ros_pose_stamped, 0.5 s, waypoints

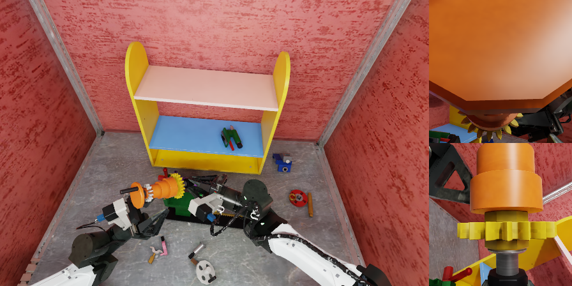R 270 29 327, 34 94 5, 46 -21 86, 27. L 210 106 326, 48 -75 46, -85 -53 2, 63. Camera -60 -33 882, 66 0 -75, 4 -100 3
right_pose: {position: {x: 0.2702, y: 0.0291, z: 0.3273}, orientation: {x: -0.293, y: -0.625, z: -0.720, w: 0.067}}
right_gripper: {position: 0.0267}
left_pose: {position: {x: 0.2097, y: 0.1060, z: 0.3259}, orientation: {x: 0.461, y: -0.245, z: 0.742, w: 0.421}}
left_gripper: {position: 0.0631}

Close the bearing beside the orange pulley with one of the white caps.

right_pose: {position: {x: 0.2702, y: 0.0291, z: 0.3276}, orientation: {x: -0.292, y: -0.625, z: -0.720, w: 0.067}}
right_gripper: {position: 0.0000}
left_pose: {position: {x: 0.2246, y: 0.1522, z: 0.2964}, orientation: {x: 0.563, y: -0.247, z: 0.694, w: 0.375}}
left_gripper: {position: 0.0633}
